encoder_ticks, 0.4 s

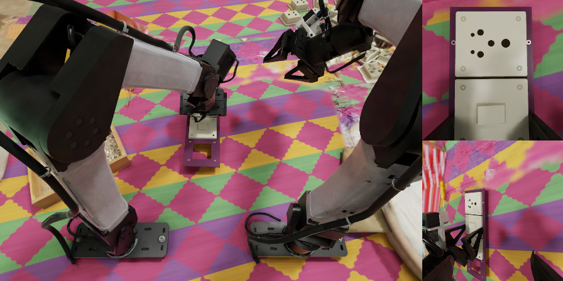R joints -13 95 77 -56 -38 2, 366 -169 171, 35 55 -76, -4 -80 -60, 75. L joints -33 101 57 -23 -14 -28, 342 16 43, 46 -1 -89, -3 -100 0, 75. Camera -86 1 565, 52 -1 -85, 0 -100 1
1899,3133,2925,1408,1621,2066,75,1670,3193,2697,1781,1891,1724,75

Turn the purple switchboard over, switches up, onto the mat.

1890,3120,2939,1404,1617,2055,76,1678,3198,2705,1775,1890,1717,58
